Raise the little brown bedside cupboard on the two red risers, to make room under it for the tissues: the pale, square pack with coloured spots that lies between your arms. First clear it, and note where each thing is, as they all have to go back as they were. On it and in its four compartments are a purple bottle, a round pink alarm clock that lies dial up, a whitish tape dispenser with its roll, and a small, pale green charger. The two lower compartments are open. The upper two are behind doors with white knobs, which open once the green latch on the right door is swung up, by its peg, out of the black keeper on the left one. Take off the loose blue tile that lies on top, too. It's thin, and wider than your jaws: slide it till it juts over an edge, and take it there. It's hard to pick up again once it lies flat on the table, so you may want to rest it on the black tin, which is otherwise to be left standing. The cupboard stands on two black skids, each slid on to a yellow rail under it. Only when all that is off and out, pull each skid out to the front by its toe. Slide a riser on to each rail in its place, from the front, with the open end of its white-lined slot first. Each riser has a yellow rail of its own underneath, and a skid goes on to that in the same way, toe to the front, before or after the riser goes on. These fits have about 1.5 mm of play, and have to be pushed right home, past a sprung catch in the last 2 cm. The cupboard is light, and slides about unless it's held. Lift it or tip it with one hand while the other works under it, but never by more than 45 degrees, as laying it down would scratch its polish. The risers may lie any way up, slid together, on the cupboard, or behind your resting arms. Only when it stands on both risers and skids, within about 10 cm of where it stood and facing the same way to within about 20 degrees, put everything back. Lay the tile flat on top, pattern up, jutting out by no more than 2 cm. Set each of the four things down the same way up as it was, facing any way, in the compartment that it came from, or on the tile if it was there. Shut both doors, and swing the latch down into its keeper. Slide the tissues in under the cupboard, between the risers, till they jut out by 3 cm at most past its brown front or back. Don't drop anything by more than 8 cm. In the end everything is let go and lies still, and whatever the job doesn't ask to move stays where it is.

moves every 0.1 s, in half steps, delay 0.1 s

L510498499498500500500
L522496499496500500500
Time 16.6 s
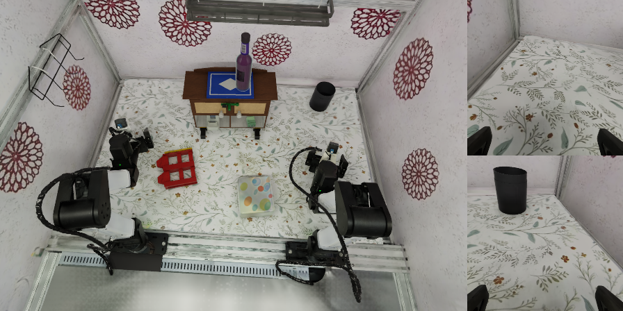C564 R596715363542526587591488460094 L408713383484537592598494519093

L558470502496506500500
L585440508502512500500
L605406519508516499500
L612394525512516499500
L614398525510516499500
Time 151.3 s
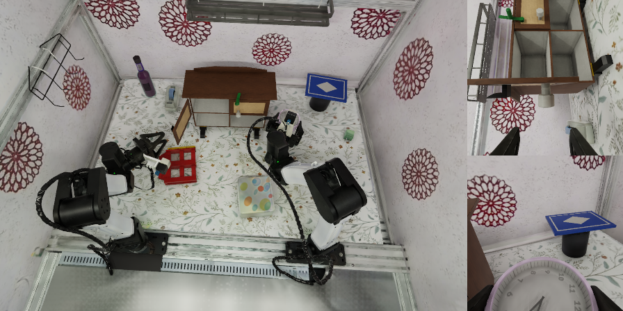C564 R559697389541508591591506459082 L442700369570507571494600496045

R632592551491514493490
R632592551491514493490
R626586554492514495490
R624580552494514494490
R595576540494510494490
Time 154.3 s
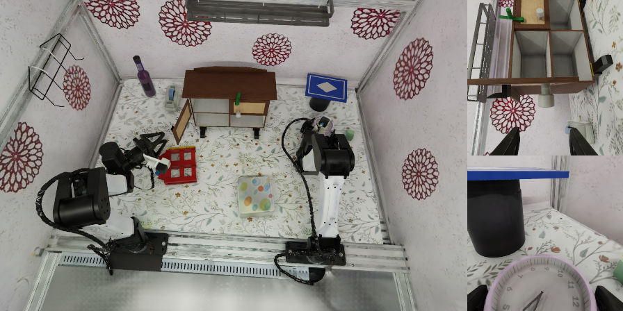C564 R602729403560512580580499440093 L442700369570507571494600496045

hold
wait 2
R495492488502502502500 L498502500487500489500
R490486477504504502500 L496504500477502479500
R473478450 L490502505458500465500
R454468433 L485498509443500452500
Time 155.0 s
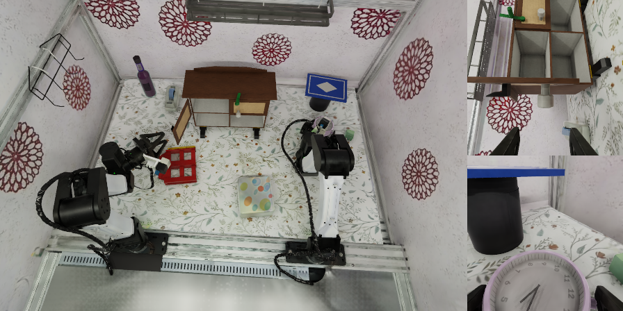C564 R601730401560512579579500439093 L442700369571508570499599490045

R448466435500500500500 L477490518436500444500
R453462451502498500500 L475482520434500440500
R476462475506500502500 L475482518432500438460
R495464492510502501500 L477486516430500438460
R502466502510502501500 L477488516428500437475
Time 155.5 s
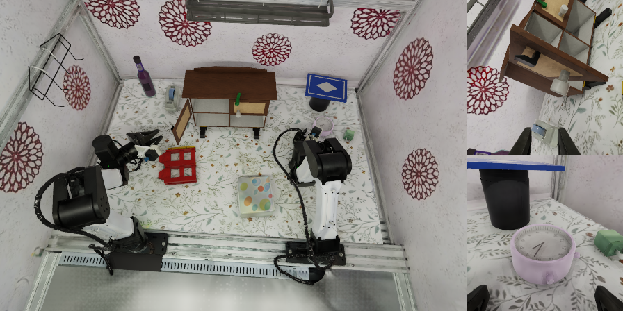C564 R592729390559515579581496441093 L437698373572510569529586457013

R502470504510502501500 L477488516428498437500
R502470504510502503500 L481484517430498436500
R502470504510502503500 L487482519432496436500
R500472504510500501500 L510480523434494436500
R500480504508500501500 L528478526436492436500
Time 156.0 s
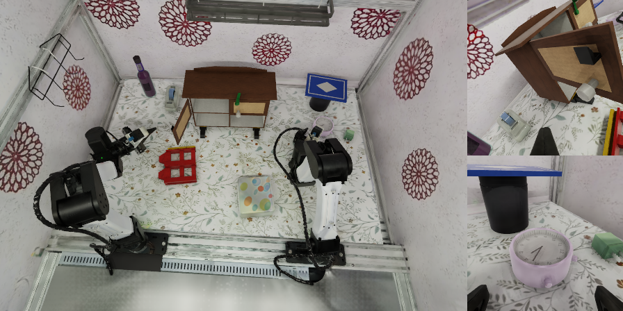C564 R592727390560514579580497440093 L433696377573512567556546431000

R500490502 L556476526442488442500
R502496500 L576470531448486447500
L569472517470474464500
L554476504487464479500
L544478493499456490500
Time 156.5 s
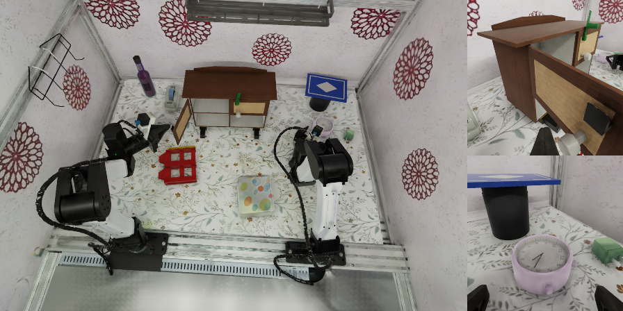C564 R592725390560512579580499440093 L447696379574513566566501425000

L540472495508452495500
L542474501508452497500
L540476505508450497500
L539478513508450495500
L537480520508450495500
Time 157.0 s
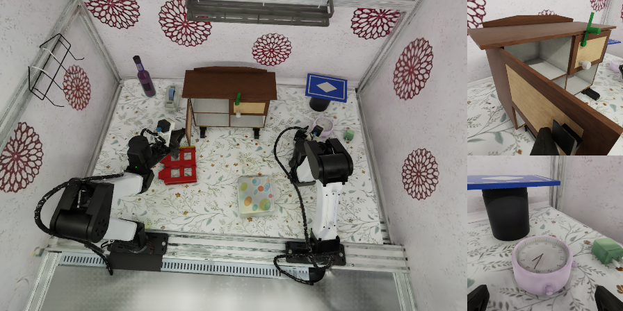C564 R592725390560512579580499440093 L462696375560514578579499439000

L538480528508450495500
L540482533508452495500
L541482543506454496500
L537484550504454496500
L532486558504454498500
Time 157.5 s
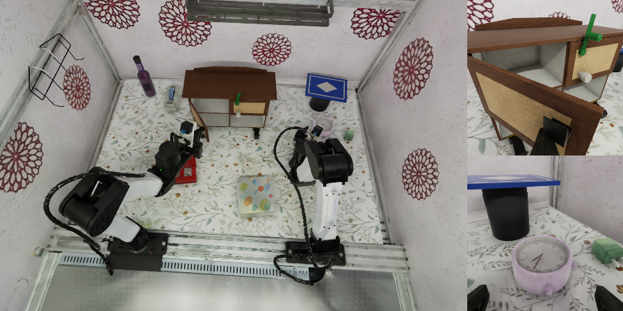C564 R592725390560512579580499440093 L476696377545512589589501455000

L530490560502454498500
L528490564502458498500
L526492566502460498500
L522490557502468498500
L519488545502476498500
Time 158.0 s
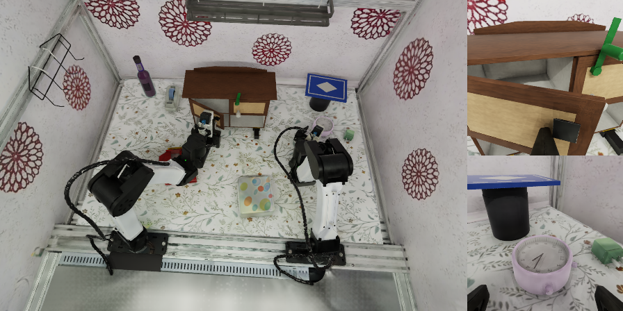C564 R592725390559512580580499440093 L486695388525511596597501474000

L508488526502484498500
L503488514502490498500
L501488508502494498500
L500488506
L502488506
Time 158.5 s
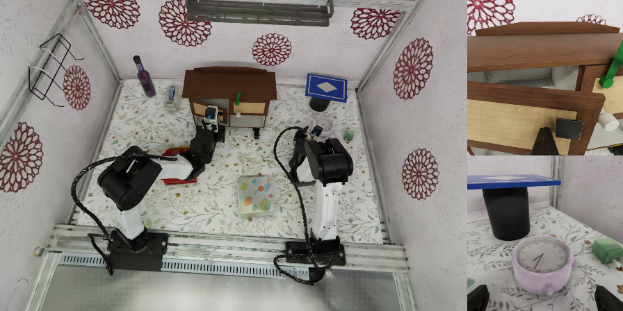C564 R592725390559512580580499440093 L488695392519512597598501481000

L502488506
L502488504
L502492504
L502496502
hold
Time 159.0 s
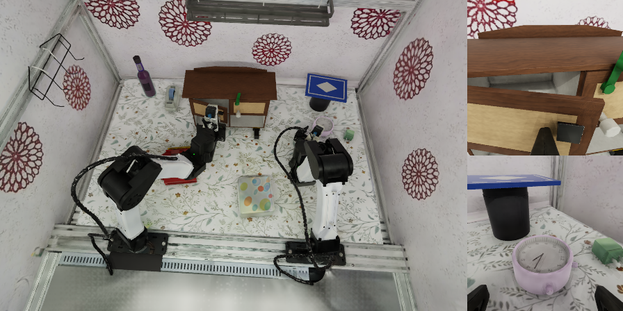C564 R592725390559512580580499440093 L488694392517511598598501483000

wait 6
L502496500
hold
hold
hold
hold
L500498504
L501498508502498500500
L503498518502492500500
L502500528502488500500
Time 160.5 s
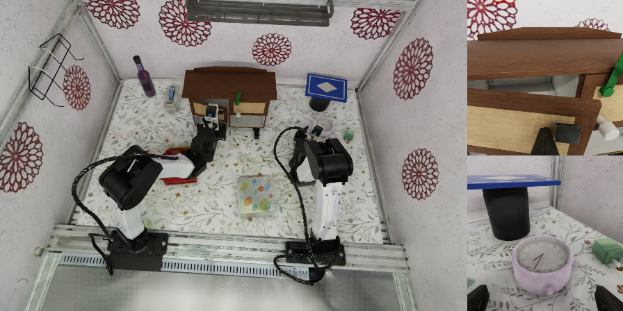C564 R592725390559512580580499440093 L489694393517510598599500483000

L500500532500488502500
L496502530500488502500
L494504526498488502500
L492510525496488504500
L491512521494490504500
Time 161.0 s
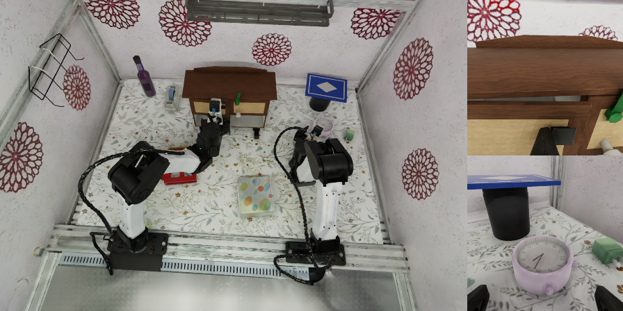C564 R592725390559512580580499440093 L491692399511507599599499489000

L491512517494492504500
L493514511494496504500
L492514507496498504500
L492516505496498504500
L492516505494498504500
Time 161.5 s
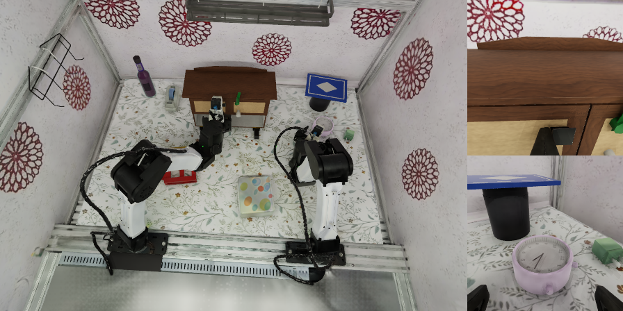C564 R592725390559512580580499440093 L491692400509507599600499491000

L492514503494498504500
L492514501494498504500
L491514493494498504500
L491512487496498504500
L490510473
L490510463
L485504461
L490486463
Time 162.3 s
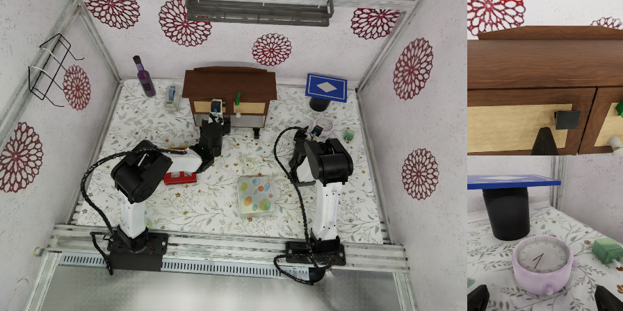C564 R592725390559512580580499440093 L490695398508510599600501492000

L490478465
L488480473
L488482475
L488482475
L488480471
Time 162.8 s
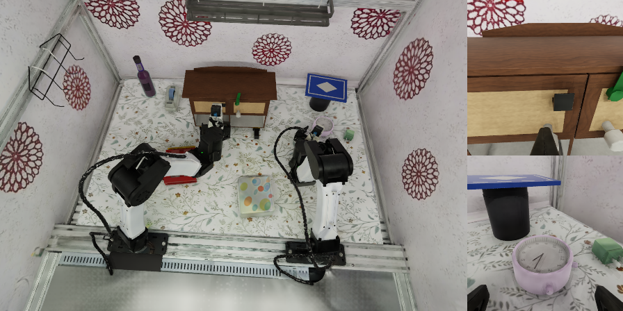C564 R592725390559512580580499440093 L490696394507511599600502492000

L490478473
L491478479
L491480483
L489482485
L491482487
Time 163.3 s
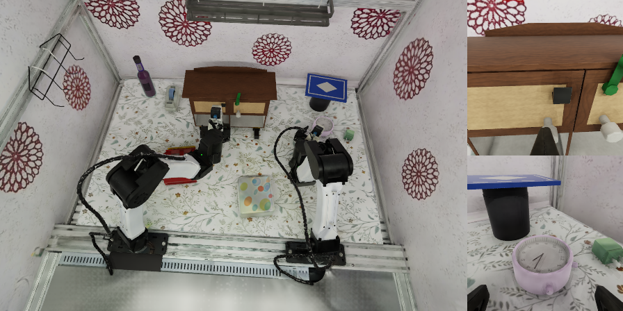C564 R592725390559512580580499440093 L489695392507511599600502492000

L491480487
L491480487
L493482488
L496488494
hold
hold
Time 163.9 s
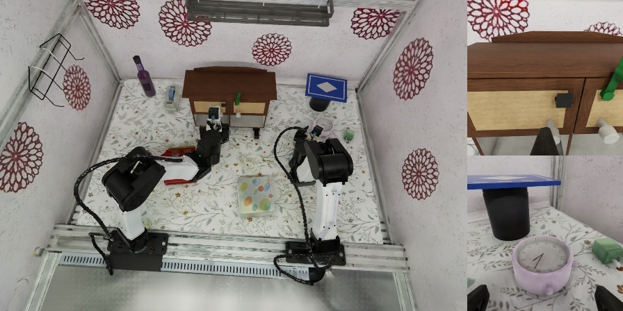C564 R592725390559512580580499440093 L488692391507509599600500493000

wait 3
L503516490491514509540
L505532478483526517540
L487552451468544532530
L475566429459560541505
L454574415451568549500
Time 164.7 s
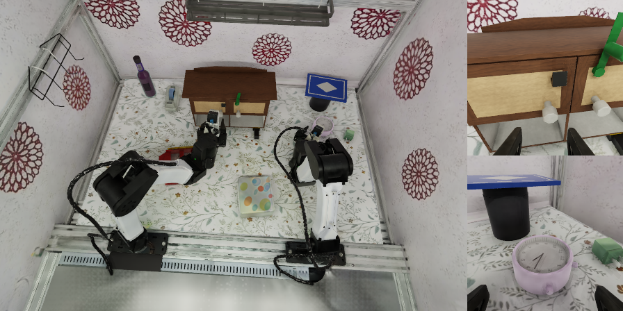C564 R592725390559512580580499440093 L487696385518518597598506481042

L448580407447572552500
L449588397445576552500
L446596387443580552500
L442596382441580552500
L440592376443580552500
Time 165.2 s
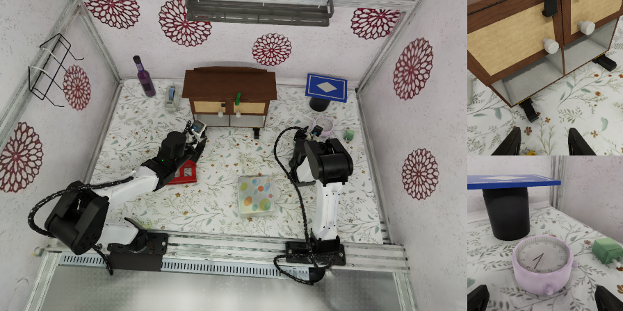C564 R592725390559512580580499440093 L472703371541548578581521445043

L440584374443580550500
L438570374445580546500
L436554382449578543500
L432544386451576541500
L433542388450574537500
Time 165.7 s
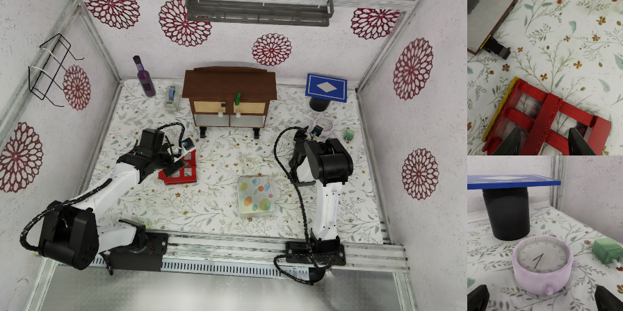C564 R592725390559512580580499440093 L457715354544580542547520414043

L433542392448572535500
L450534415456556525500
L466522438465540516500
L481510461476524508500
L488504475484514503500
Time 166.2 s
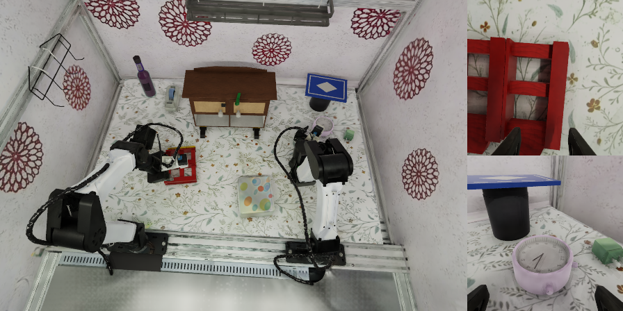C564 R592725390559512580580499440093 L447721342534593510515506401043

L493500482488508501500
L495498486490506501500
L497498488490504499500
L497498490490502499500
L497498490492502499500
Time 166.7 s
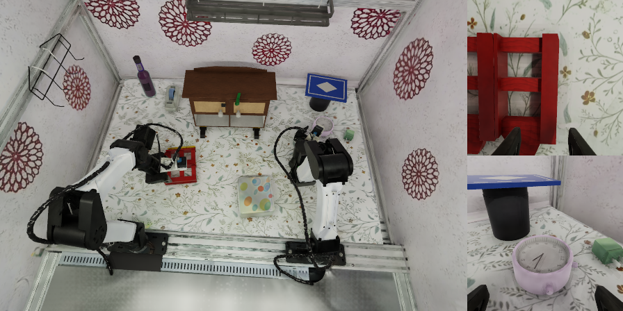C564 R592725390559512580580499440093 L445722341533594507510504401043

L501498492494500498500
L504498494
L504498498
L504498500
L504498500
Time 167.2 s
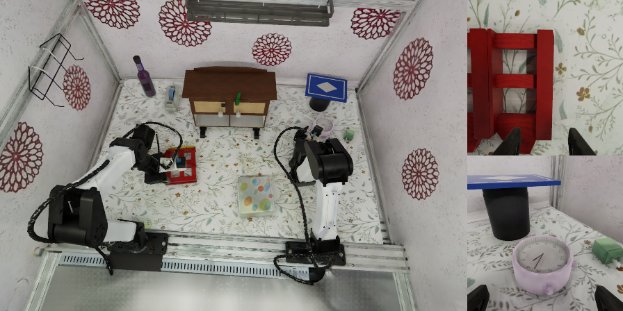C564 R592725390559512580580499440093 L445721340533594504510501400043

hold
hold
hold
hold
hold
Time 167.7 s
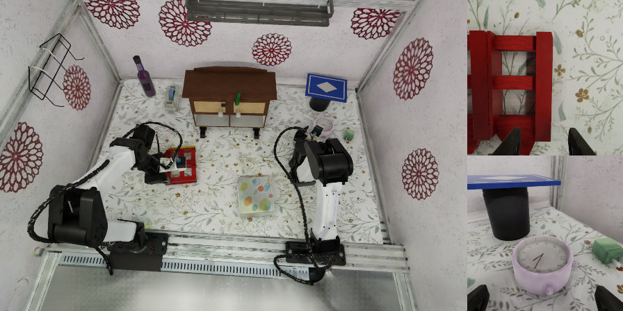C564 R592725390559512580580499440093 L445721340534594504510500400043

L502506506
L505510512504500500500
L511524513
L515534513506500500500
L516546507
L518552501
L516552499
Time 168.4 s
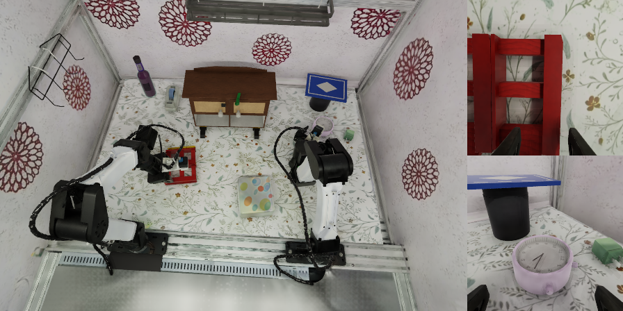C564 R592725390559512580580499440093 L447725342534594506510502401043

L516552501500500500500
L512544495498500500500
L509536489496500502500
L505524490
L503518490
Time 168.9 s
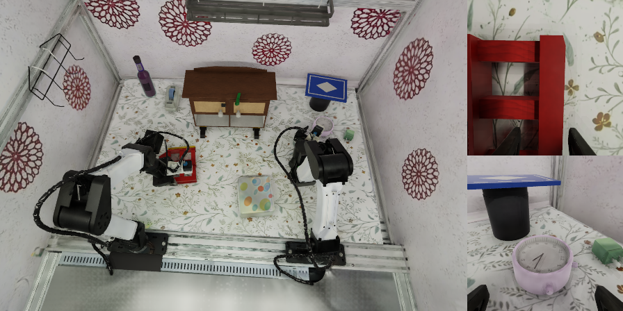C564 R592725390559512580580499440093 L449732341534594504510501400043

L501516490
L499516488
L499516486496502502465
L499514486496502502465
L499512488498500502481
